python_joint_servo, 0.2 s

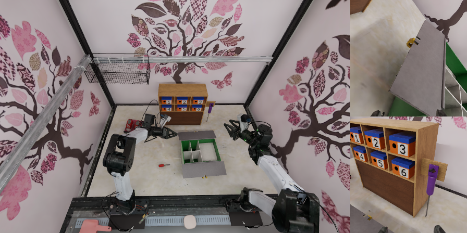R joints -9 64 35 19 -42 -7, 356 -243 256, 82 56 -14, 56 -83 1, 43. L joints -13 109 65 -5 64 -3, 376 64 128, 8 -94 -34, -63 -31 71, 51. Camera -112 77 890, 64 -2 -77, -2 -100 1
right.servo_j([-0.152, 1.116, 0.608, 0.324, -0.740, -0.128])
right.gripper.move(0.043)
left.servo_j([-0.224, 1.909, 1.138, -0.090, 1.119, -0.053])
left.gripper.move(0.051)

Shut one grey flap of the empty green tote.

right.gripper.move(0.044)
left.servo_j([-0.228, 1.917, 1.116, -0.099, 1.140, -0.059])
